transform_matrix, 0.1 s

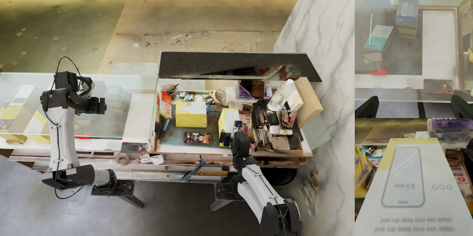R 281 -297 110, 89 -5 -46, -5 -100 1, 92. L 274 360 314, 50 2 -86, 2 -100 -1, 92. Camera -178 -28 940, 54 2 -84, 3 -100 -1
right matrix: 0.458 -0.049 0.888 0.281 -0.016 -0.999 -0.047 -0.297 0.889 0.007 -0.458 0.110; gripper: 0.092
left matrix: 0.864 0.023 0.503 0.274 0.017 -1.000 0.016 0.360 0.504 -0.005 -0.864 0.314; gripper: 0.092

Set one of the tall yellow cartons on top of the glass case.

right matrix: 0.462 -0.038 0.886 0.281 -0.011 -0.999 -0.037 -0.296 0.887 0.007 -0.462 0.108
left matrix: 0.864 0.023 0.504 0.274 0.017 -1.000 0.016 0.360 0.504 -0.005 -0.864 0.314
